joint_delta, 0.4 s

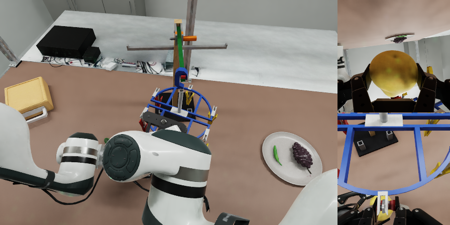R joints 41 22 25 -97 -41 116 98, 391 33 262, 44 -12 -89, -25 -97 0, 29. L joints -11 21 -26 -138 -127 130 -5, 391 55 143, 17 -94 -30, 98 14 13, 69. Camera 147 -15 839, 56 9 -82, 15 -99 0

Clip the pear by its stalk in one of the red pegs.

R500500500500500500500523 L500501502500500496501460
